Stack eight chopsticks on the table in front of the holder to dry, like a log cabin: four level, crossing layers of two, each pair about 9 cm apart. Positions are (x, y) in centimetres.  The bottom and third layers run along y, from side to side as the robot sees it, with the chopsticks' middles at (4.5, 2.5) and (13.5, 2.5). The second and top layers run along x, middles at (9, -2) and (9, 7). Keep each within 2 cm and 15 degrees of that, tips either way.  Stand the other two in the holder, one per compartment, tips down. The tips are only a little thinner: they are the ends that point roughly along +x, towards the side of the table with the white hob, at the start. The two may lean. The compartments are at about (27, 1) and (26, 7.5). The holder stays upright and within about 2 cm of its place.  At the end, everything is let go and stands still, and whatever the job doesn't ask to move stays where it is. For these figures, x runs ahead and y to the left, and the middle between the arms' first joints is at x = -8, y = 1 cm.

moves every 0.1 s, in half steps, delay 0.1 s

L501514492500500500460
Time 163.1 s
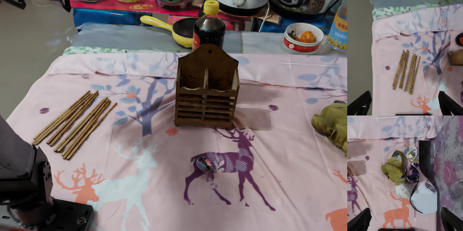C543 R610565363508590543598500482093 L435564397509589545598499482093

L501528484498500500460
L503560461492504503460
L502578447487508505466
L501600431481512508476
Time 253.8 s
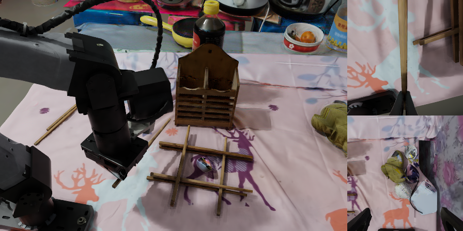C543 R610565363508590543598500482093 L479621335502600501588498453006

L668490483510462486495
L669496499507462493495
L666502506504462499495
L638520511501464504495
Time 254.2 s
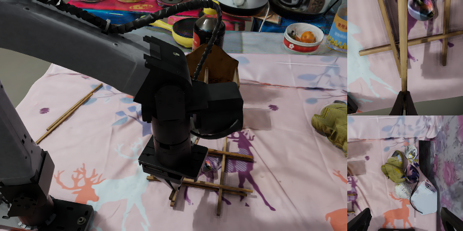C543 R610565363508590543598500482093 L507620331505600501594496467006

L605540509498468509495
L552550505498478511495
L523552504498486509495
L505540505501492504495
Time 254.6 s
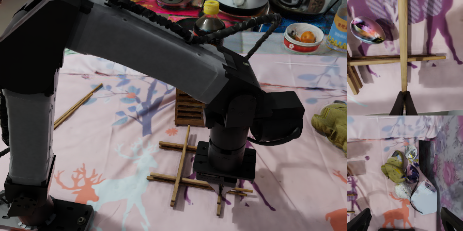C543 R610565363508590543598500482093 L521626331501600499598499479006

L503532506
L499526506
L493524507
L491522508503498506495
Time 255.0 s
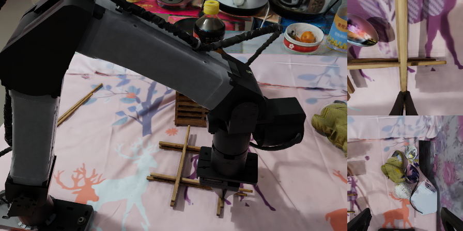C543 R610565363508590543598500482093 L522628331503600499598497480006

L491520508503498506495
L489520506501498506495
L489520506503498506495
L489518506503498506495
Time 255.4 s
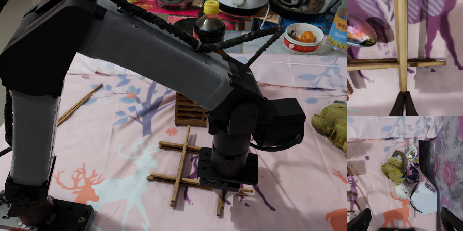C543 R610565363508590543598500482093 L522629331502600499598497480006

L493510505
L499504506
L501500506
L501500504
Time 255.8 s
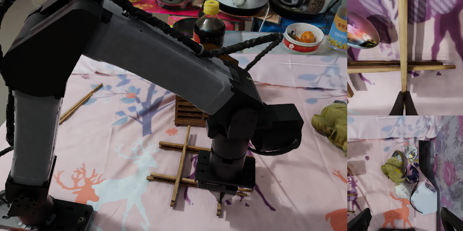C543 R610565363508590543598500482093 L521630331501600499598499481006

hold
hold
hold
hold
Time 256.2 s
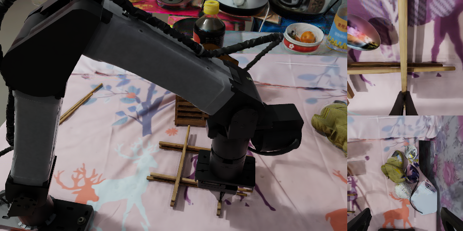C543 R610565363508590543598500482093 L521631332501600500598499481006

hold
L500498500498500500514
L500498500498500500512
L500498500498500500509
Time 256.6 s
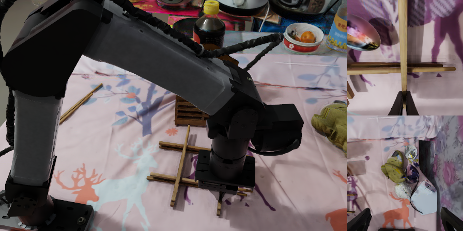C543 R610565363508590543598500482093 L521631332501600500598499481017

hold
hold
hold
L498482498
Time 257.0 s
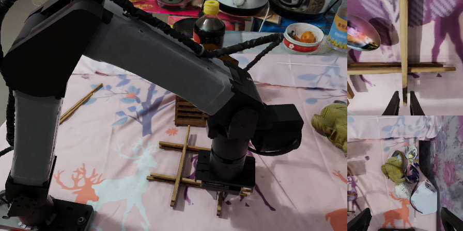C543 R610565363508590543598500482093 L521631332501600500598499481017

L498466500
L472456513504502499506
L448452528508504497506
L401460549513508495500
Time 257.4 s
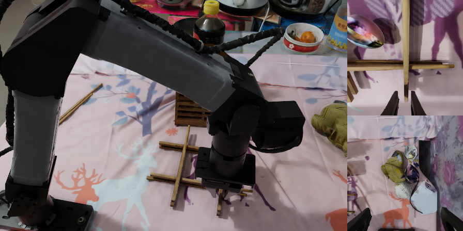C543 R610565363508590543598500482093 L519628333500600500598500481022

L370472567520512496500
L355484576523514494500
L362490578525516491500
L370488579528520487500
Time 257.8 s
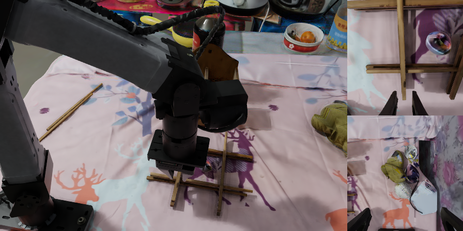C543 R610565363508590543598500482093 L494625342500600507598502479022

L373488582528522487500
L373488584530524488500
L371488585531526492500
L369494581530528497500
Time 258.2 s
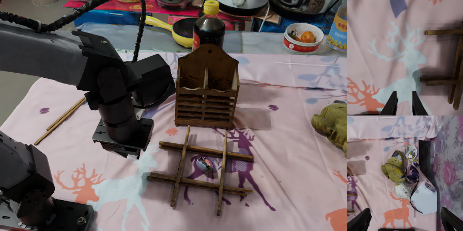C543 R610565363508590543598500482093 L471623355507598519597497477022

L368500577529532501500
L367506571527536501500
L372508566527542501500
L376502555523548502500
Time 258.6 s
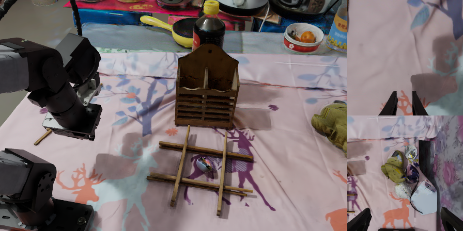C543 R610565363508590543598500482093 L444623367506595530598501480022

L381498548519556503500
L397504537514558501500
L410508533514558497500
L443510535518550499500
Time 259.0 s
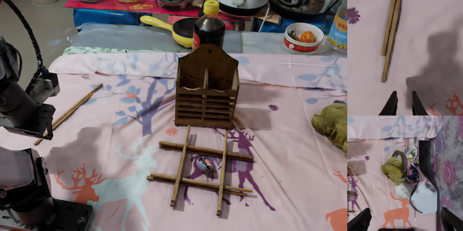C543 R610565363508590543598500482093 L422628368510596525596498471022

L468514534520542500500
L488508535523532504500
L496508531521522502500
L500504524518512501500
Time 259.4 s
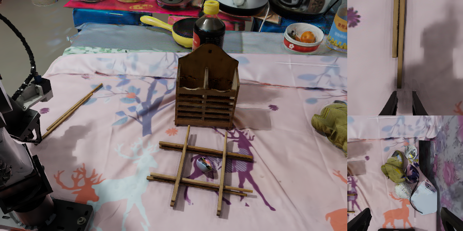C543 R610565363508590543598500482093 L418631370514596526590498457022

L503502518514508499500
L505498515512504500500
L505496513512504498500
L504498511510504498500
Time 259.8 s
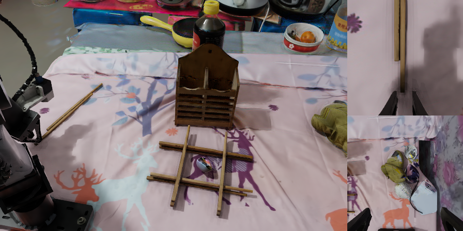C543 R610565363508590543598500482093 L418632371514595527590500456022

L506496511510504498500
L504496509510502498500
L501496508508502499500
L501496506
